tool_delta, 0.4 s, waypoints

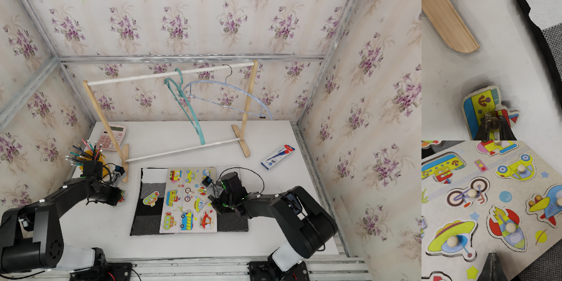R 4 850 407, -59 71 39, 55 0 84, 0. L -385 845 409, 11 94 32, 94 0 -34, 12. Camera 875, 0 76 65, 100 -1 0

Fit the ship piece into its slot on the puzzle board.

R486498501500494502500 L529536462503504498495
